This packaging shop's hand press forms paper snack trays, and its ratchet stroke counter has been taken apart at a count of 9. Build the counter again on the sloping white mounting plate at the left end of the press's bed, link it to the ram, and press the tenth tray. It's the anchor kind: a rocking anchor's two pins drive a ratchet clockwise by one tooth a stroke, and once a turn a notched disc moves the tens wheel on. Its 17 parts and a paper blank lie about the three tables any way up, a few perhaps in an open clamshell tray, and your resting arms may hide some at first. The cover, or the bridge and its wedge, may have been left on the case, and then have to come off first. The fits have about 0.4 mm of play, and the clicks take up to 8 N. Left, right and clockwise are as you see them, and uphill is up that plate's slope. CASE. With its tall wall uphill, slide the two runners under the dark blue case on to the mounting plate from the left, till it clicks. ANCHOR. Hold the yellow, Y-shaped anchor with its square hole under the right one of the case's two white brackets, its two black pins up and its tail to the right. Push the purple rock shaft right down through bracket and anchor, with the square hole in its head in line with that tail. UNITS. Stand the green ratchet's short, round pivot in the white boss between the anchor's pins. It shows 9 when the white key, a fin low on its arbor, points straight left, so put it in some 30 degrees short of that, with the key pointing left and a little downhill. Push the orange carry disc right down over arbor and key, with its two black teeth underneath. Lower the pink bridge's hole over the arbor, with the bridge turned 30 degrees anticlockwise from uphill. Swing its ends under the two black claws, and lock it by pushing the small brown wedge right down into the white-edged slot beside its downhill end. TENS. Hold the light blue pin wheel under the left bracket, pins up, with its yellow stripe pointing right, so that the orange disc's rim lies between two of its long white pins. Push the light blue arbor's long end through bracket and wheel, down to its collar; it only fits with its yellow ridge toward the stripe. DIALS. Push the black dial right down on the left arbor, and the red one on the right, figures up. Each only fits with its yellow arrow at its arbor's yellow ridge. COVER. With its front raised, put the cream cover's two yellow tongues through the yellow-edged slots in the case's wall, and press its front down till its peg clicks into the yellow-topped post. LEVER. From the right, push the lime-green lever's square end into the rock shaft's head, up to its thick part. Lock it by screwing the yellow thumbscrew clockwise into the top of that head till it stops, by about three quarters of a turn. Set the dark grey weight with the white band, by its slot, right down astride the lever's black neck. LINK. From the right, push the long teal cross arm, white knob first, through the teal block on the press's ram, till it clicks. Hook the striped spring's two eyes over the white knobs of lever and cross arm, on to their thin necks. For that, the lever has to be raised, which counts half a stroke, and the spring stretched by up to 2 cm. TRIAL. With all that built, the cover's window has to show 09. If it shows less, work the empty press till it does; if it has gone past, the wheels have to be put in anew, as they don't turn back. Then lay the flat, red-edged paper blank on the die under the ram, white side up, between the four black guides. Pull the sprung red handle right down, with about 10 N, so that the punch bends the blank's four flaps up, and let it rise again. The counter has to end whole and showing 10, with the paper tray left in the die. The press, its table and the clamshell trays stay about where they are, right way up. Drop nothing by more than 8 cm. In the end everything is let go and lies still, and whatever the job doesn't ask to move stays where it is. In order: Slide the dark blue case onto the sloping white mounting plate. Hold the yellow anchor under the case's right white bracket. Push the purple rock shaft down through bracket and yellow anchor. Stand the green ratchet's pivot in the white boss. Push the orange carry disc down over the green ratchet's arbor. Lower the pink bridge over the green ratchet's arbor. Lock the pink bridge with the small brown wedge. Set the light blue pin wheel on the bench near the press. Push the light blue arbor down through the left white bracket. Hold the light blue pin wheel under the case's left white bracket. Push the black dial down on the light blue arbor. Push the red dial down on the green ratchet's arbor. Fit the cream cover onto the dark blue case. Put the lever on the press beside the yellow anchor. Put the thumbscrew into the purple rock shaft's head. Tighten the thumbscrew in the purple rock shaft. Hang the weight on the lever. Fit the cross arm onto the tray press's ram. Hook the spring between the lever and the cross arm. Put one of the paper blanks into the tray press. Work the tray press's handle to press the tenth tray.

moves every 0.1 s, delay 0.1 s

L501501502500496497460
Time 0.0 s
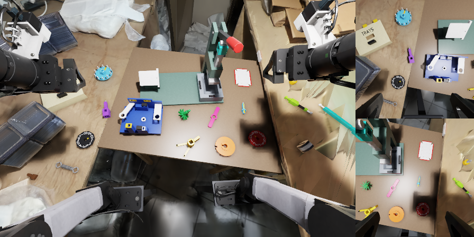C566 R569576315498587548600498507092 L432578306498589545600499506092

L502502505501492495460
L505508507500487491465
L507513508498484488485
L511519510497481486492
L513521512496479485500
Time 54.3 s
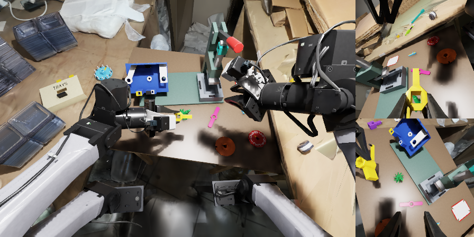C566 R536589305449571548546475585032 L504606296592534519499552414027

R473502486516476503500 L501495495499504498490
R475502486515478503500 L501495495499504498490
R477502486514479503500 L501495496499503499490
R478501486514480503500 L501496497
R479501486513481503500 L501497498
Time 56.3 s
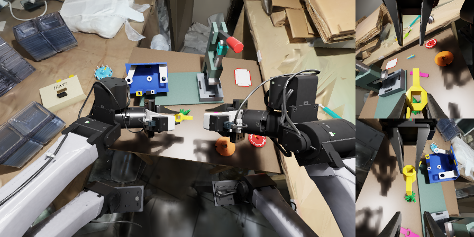C566 R522598293427558536502449586032 L504604295593533516497551414026

R495499494500497503500
R495499494500497503500
R495499494500497503500
R495499495500497503500
R496499497
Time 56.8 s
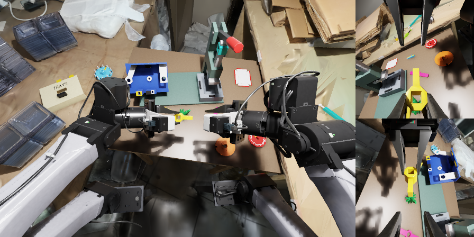C566 R521598292425557535501449586032 L504604295593533516497551414026

R498499499
hold
hold
hold
hold
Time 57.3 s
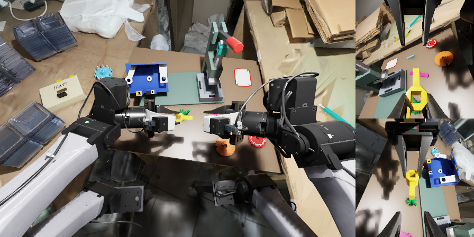C566 R520597291424555533501449586032 L504604295593533516497551414026

R499500505502502500500
R498499510503504500500
R495502512502504500500
R494505514501505500500
R493509514500505500500
R492512513499506499500
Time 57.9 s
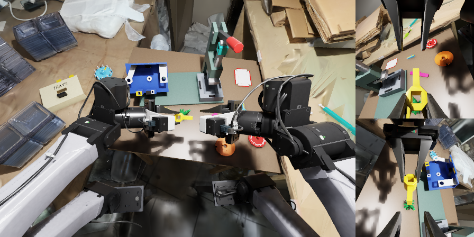C566 R517598292422553534500446584032 L504604295593533516497551414026

R492511513499506499500
R493509513499506499500
R495508514499506499500
R495508513499506499500
R497507512498505499500
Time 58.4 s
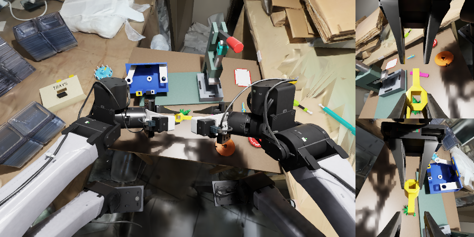C566 R513601293422552534500445584032 L504604295593533516497551414026

R498507511498505499500
R498506511499505498500
R499506509499505498500
R499507508498505498500
R500507508498505498500
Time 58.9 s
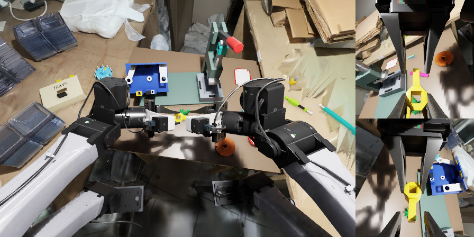C566 R511603294422553533500447585032 L504604295593533516497551414026

R499508506497504498500
R500508504497503498500
R501507505497503498500
R502506505498504498500
R502505505498504498500
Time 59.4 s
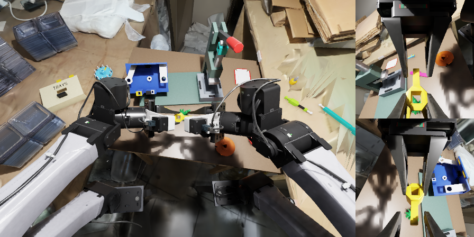C566 R510604294422554532499448585032 L504604295593533516497551414026

R502504505499504498500
R503503506499504498500
R503503506499504498500
R503503505499503499467
R502502504499503499467
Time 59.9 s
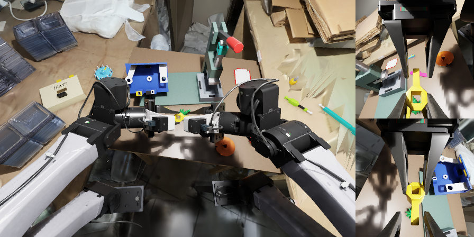C566 R510605295423555532499448586022 L504604295593533516497551414026

R501501503499502500488
R501501502499501500491
R501501502499501500491
R501501501500501499491
hold
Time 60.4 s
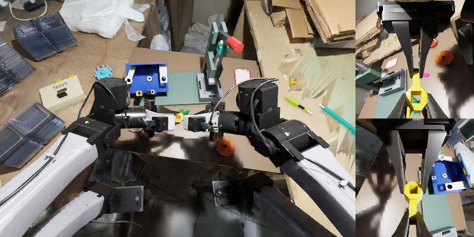C566 R510605295423555533501449586009 L504604295593533516497551414026

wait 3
L501499500500501499517
L501499500500501499517
L501499500500501499515
R499499497
R498499497
R498499497
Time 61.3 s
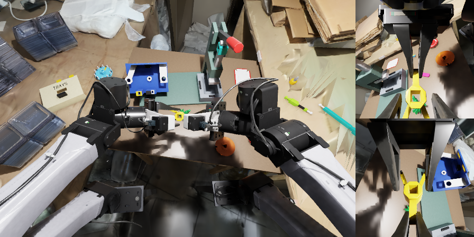C566 R511606296425556535502448586009 L504604295593533517497552415042

R498499497 L499502495498502500500
R498499497 L497503492497503500500
R498499497 L492503490497503501500
R498499497 L488503489496503501500
R499499497 L485501489496502501500
R499499498 L485496489496502501500
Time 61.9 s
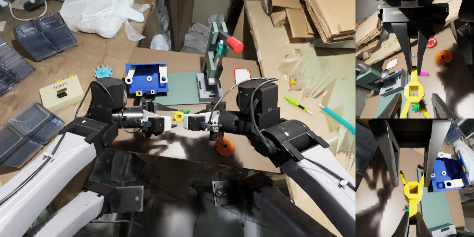C566 R511606296424556535502449586009 L502604295593532516496552415042

L487494489497502500500
L489495490497502500500
L490499488495502501500
L490501487494502501500
L485502489492499503500
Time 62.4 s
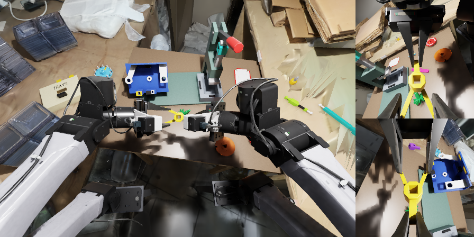C566 R510606296424555534501449586009 L497602294593532516496553416042

L481505491491495505500
L477508494488489506500
L476511496485485507500
L475516501484479508500
L475521504483475508500
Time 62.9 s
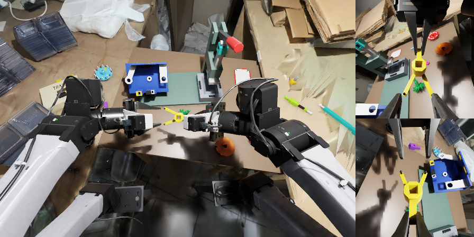C566 R510606296424555534501449586010 L489602295590537525503550413042

L475525503482473507500
L474531501480472506500
L472532503481471505500
L471530504483471504500
L470529504484471503500
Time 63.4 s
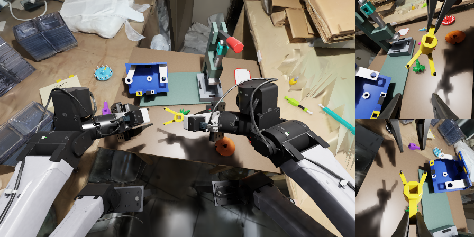C566 R510606296424555534501449586010 L481607296577547543527538411042

L470527504486470502500
L470526504487470501500
L469525504488470501500
L467523505489469500500
L467523504490469499500
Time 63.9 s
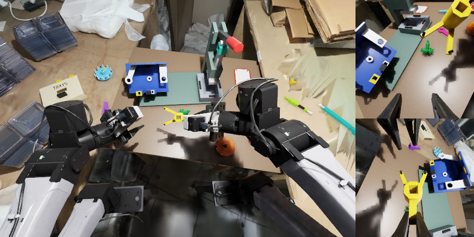C566 R510606296424555534501449586010 L471614297560554559554527420042

L466522503492468498500
L466521503493468498500
L465520503494468497500
L464519504495468497500
L463518503496468496500
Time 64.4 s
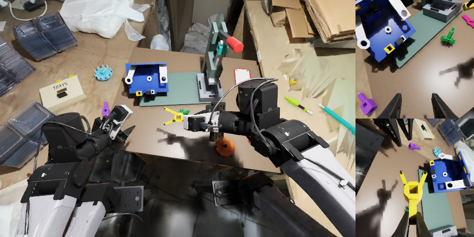C566 R510606296424555534501449586010 L461619297540557572578520440042

L463517502497468495500
L462514503499468495500
L463512503501469495500
L464508507504471495500
L465505510506472495500
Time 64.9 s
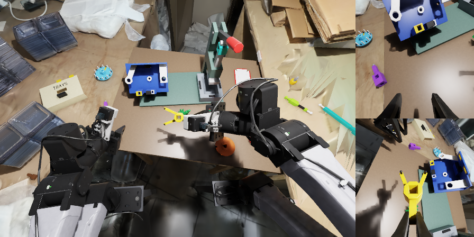C566 R510606296424555534501449586010 L451624297518557580594514469042

L467502516507474496500
L469501519508477496500
L471503521507478496500
L472506520507480496500
L474506518507480497500
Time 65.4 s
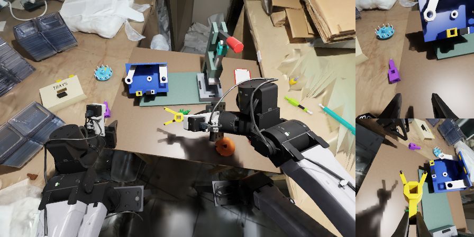C566 R510606296424555534501449586010 L442625302502551586599508492042

L475505516507481497500
L476504514507482497500
L476505512507482497500
L478506509507483497500
L479505507506484497500
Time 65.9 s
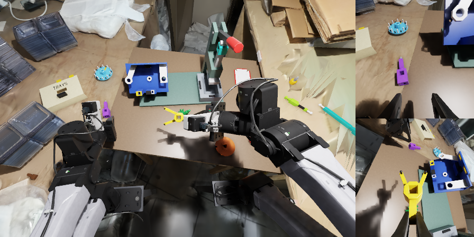C566 R510606296424555534501449586010 L437630307491550586600503508042

L481504505506485498500
L482504503505486498500
L485503501505488499500
L487505499503490500500
L488506498502491500500
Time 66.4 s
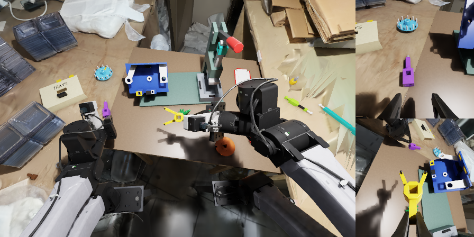C566 R510606296424555534501449586010 L433633309484549586598499519042

L489506497501492500500
L491508496500493501500
L493509495499494501500
L493511494498495501500
L493509494498495501500
